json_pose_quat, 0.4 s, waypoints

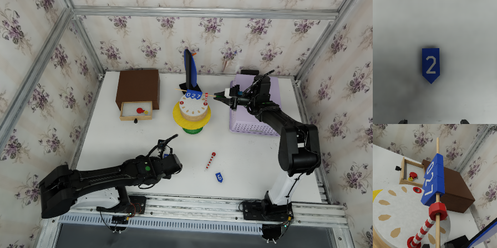R 423 -79 224, 18 97 -14, 89 -10 45, 11. L 158 141 70, 49 -5 -87, -7 -100 1, 40. Camera -140 16 950, 50 3 -86, 5 -100 -1
{"right": {"position": [0.423, -0.079, 0.224], "rotation": [0.293, -0.451, -0.603, -0.589], "gripper": 0.011}, "left": {"position": [0.158, 0.141, 0.070], "rotation": [0.015, 0.966, -0.035, 0.256], "gripper": 0.040}}

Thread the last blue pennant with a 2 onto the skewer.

{"right": {"gripper": 0.000}, "left": {"position": [0.203, 0.131, 0.031], "rotation": [0.018, 0.964, -0.038, 0.262]}}
